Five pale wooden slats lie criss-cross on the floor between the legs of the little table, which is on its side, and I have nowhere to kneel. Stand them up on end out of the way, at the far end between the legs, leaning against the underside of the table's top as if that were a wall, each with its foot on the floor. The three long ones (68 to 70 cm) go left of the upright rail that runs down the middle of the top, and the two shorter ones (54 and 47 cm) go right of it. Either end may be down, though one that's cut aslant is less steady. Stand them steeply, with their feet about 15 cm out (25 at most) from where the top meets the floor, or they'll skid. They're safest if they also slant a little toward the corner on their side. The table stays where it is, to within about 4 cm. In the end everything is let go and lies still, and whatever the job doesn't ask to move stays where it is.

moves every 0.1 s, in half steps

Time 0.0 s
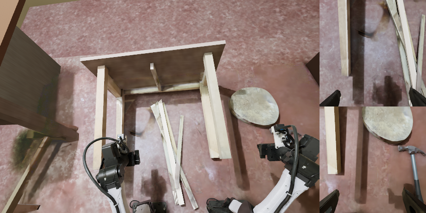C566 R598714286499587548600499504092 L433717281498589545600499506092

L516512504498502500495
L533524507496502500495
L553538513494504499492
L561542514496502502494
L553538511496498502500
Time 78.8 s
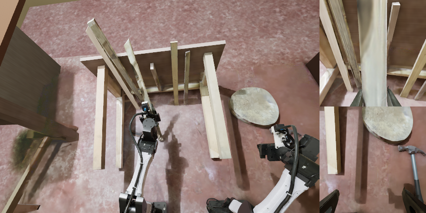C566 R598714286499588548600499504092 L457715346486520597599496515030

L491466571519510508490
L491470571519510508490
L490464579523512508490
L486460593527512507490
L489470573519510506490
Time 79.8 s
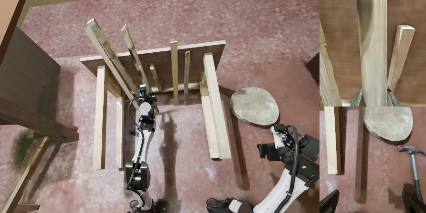C566 R598714286499588548600499504092 L453713375490497599599495510030

L493492548511508507490
L496490542510508505490
L494496536508508505490
L493498531505506507490
L491502529503506506490
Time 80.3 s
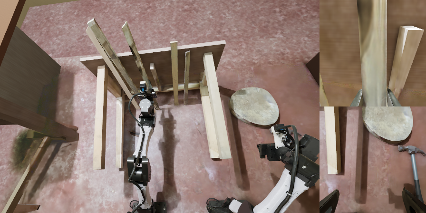C566 R598714286499588548600499504092 L453712381491493599600495509030

L491506527503506506490
L491512527501506506490
L491516527499506506490
L492516523499506506490
L492516519499504506490
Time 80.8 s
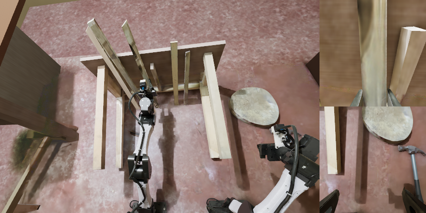C566 R598714286499588548600499504092 L453712384492491599600495508030

L492516515497504506490
L490516515497504506490
L490516515497504506490
L490516515497504506490
L493516511497504506490
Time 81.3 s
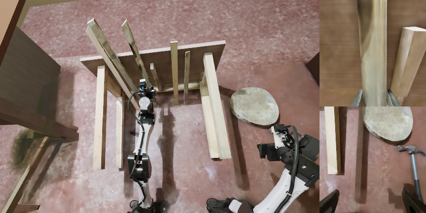C566 R598714286499588548600499504092 L453712385493491599600495507031

L495516508498502504490
L497516506
L498516504
L498516504
L496516504
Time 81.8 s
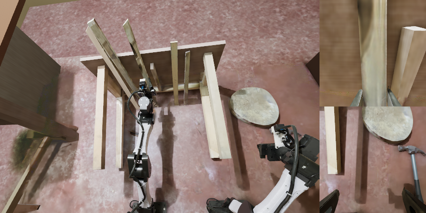C566 R598714286499588548600499504092 L453712385494490599600496505031

L496516504
L496516502
L496516502
L496516502
L496516502
L498516502
L498514502
L498514502496500502524
L498514502496500502524
L500512502496500500520
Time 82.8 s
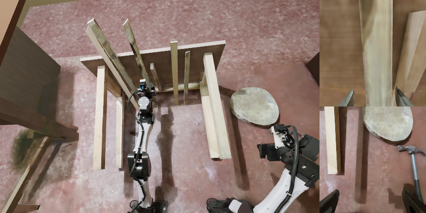C566 R598714286499588548600499504092 L451718387493494600600499507053

L507484495
L513456489508502497500
L513452489508504497500
L511454471508502497500
L509456451508502497500
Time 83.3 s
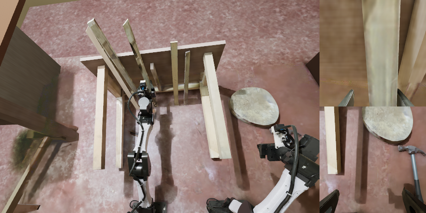C566 R598714286499588548600499504092 L450721385493497600600499507053

L510454427506502497500
L515450413502502496500
L516448423
L518446421502502498500
L516454417496502498500
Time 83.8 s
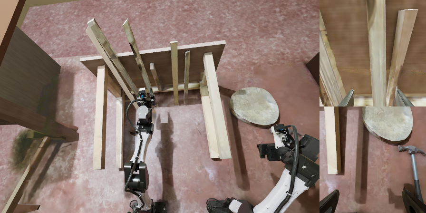C566 R598714286499588548600499504092 L451718370494500600600499506053

L515460415492500497500
L512456421492500499500
L509458431492500499500
L508466443492500499500
L507472452494498497500
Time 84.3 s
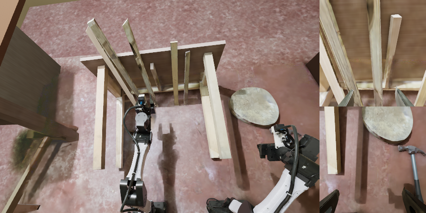C566 R598714286499588548600499504092 L452713357495510599600500505053

L508476463496498498500
L507480467496498498536
L505480470496498498536
L505480472496500498517
L505478474
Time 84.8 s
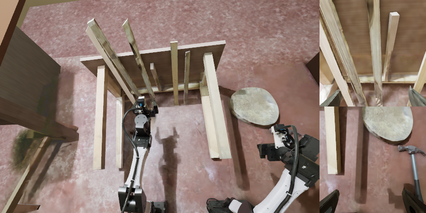C566 R598714286499588548600499504092 L452712352494515599600501506090

L505478474498500498500
L505480474
L506480481
L506482484
L507488489
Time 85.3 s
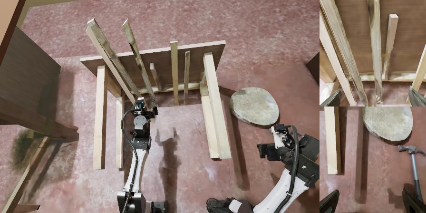C566 R598714286499588548600499504092 L452710349494516599600501506090

L507490491
L507488491
L507488491
L505488492
L503492494
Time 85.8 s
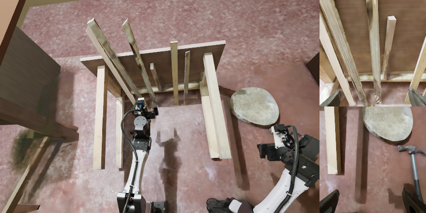C566 R598714286499588548600499504092 L453709348495516599600501505090

hold
hold
hold
hold
hold
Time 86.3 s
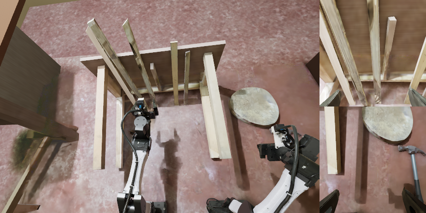C566 R598714286499588548600499504092 L453709348494516599600500506090

hold
hold
hold
hold
hold
